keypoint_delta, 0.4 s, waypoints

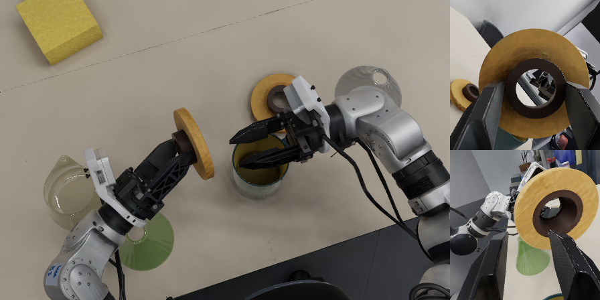R 23 739 201, -95 -2 -31, -30 33 90, 33. L -60 749 209, 69 -21 69, 34 -76 -56, 48. Camera 925, 0 96 27, 100 0 0

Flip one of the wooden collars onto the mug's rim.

R501500499501499496498502504 L502500498487531523517465474
